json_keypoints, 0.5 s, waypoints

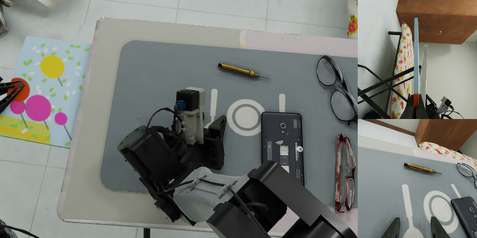R 325 -1 23, 88 -22 -42, -7 -93 35, 41. L 316 382 -22, 78 -62 -6, 9 2 100, 5. Camera -1 -23 860, 35 9 -93, 25 -97 0
{"right": {"points": [218.8, 25.3, 73.1, 326.7, 27.1, 12.3, 322.4, -29.9, 33.7]}, "left": {"points": [222.3, 456.9, -15.2, 316.9, 382.2, -10.1, 314.6, 381.7, -34.9]}}

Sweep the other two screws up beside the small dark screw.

{"right": {"points": [233.0, 72.3, 68.4, 339.6, 76.4, 5.4, 336.7, 18.6, 26.9]}, "left": {"points": [221.7, 455.7, -13.5, 316.0, 381.2, -7.5, 314.6, 380.4, -27.4]}}
